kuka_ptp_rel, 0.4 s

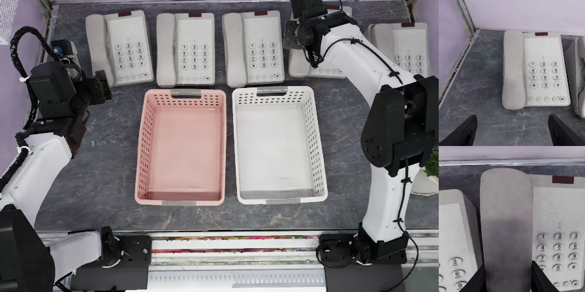R joints 18 127 105 -35 19 16, 545 -190 96, 59 -15 -80, -12 -99 10, 44. L joints 6 80 43 3 -3 1, 404 354 146, 82 13 -55, 14 -99 -3, 77. Camera 16 28 796, 30 1 -95, -1 -100 -1

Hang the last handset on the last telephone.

R: PTP_REL {A1 0.00, A2 0.29, A3 0.76, A4 -0.70, A5 0.04, A6 0.03}
R: GRIP(0.0)
L: GRIP(77.7)
